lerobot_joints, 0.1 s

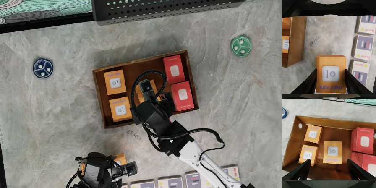R joints 39 120 99 -36 11 23, 433 9 112, 54 19 -82, 25 -97 -6, 90. L joints -24 76 47 -43 19 54, 225 143 85, 13 -42 -90, -98 -18 -7, 62. Camera 406 35 1273, 4 -1 -100, -14 -99 0
{"right_j1.pos": 39.4, "right_j2.pos": 120.3, "right_j3.pos": 99.1, "right_j4.pos": -36.0, "right_j5.pos": 11.0, "right_j6.pos": 22.9, "right_grip.pos": 97, "left_j1.pos": -23.6, "left_j2.pos": 75.9, "left_j3.pos": 47.0, "left_j4.pos": -43.2, "left_j5.pos": 19.0, "left_j6.pos": 53.8, "left_grip.pos": 67}

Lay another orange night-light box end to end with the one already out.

{"right_j1.pos": 39.0, "right_j2.pos": 125.2, "right_j3.pos": 104.0, "right_j4.pos": -39.3, "right_j5.pos": 13.2, "right_j6.pos": 24.6, "right_grip.pos": 98, "left_j1.pos": -23.7, "left_j2.pos": 76.1, "left_j3.pos": 44.7, "left_j4.pos": -40.8, "left_j5.pos": 22.7, "left_j6.pos": 61.5, "left_grip.pos": 54}
